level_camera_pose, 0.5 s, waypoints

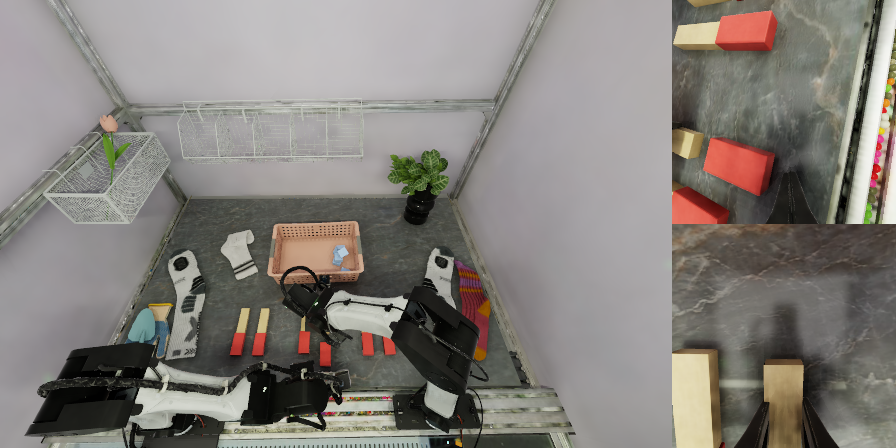R -34 774 273, -1 95 31, 100 1 2, 24. L -34 772 130, 48 78 41, 22 35 -91, 0. Camera 790, 0 77 64, 100 0 0
R491693318499595531600501502024 L491693282548578541522535409000

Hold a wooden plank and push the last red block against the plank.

R491694319499595531600501502000 L491693285548577542522535409000
